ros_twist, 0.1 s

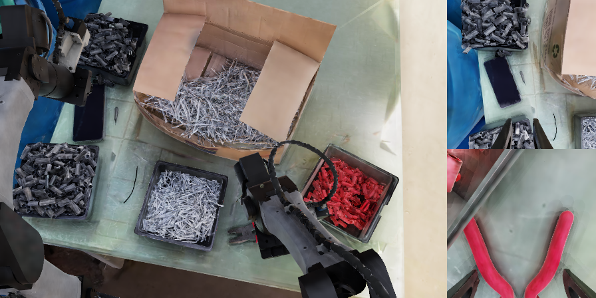R 254 -89 19, 6 -14 -99, -91 -43 0, 91. L 394 338 203, 45 -2 -89, -3 -100 0, 24. Camera 51 -32 896, 37 9 -92, 24 -97 0

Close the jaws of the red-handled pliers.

right_twist: {linear: {x: 0.000, y: 0.000, z: 0.000}, angular: {x: 0.00, y: 0.00, z: 0.00}}
right_gripper: {position: 0.092}
left_twist: {linear: {x: 0.000, y: 0.000, z: 0.000}, angular: {x: 0.00, y: 0.00, z: 0.00}}
left_gripper: {position: 0.024}
